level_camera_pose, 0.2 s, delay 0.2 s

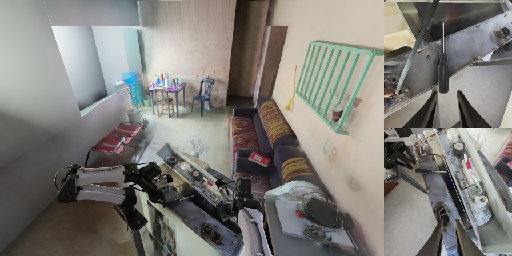R 123 679 505, -33 74 59, 89 3 46, 22. L -150 793 633, 54 84 1, 36 -22 -91, 37. Camera 855, 0 49 87, 100 0 0
R531670376467574559589503546022 L462698408554584501536478409037

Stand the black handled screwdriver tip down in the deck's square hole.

L463698411554584506538483409037
